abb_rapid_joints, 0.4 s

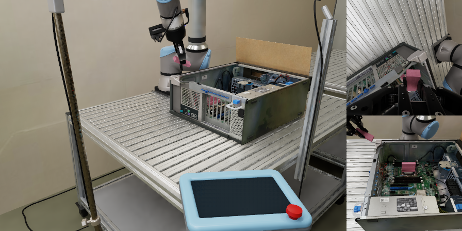R joints 34 -82 91 -66 -86 -115, 341 -237 269, -24 48 -85, -79 42 46, 23. Camera 1218 -1045 525, -70 61 -39, 66 75 0
MoveAbsJ [34.1,-82.1,90.7,-66.4,-86.3,-115.2], vmax, fine, tool0;
g_MoveTo 23.4;

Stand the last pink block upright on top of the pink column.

MoveAbsJ [36.2,-81.5,90.9,-66.6,-87.2,-109.5], vmax, fine, tool0;
g_MoveTo 0.4;
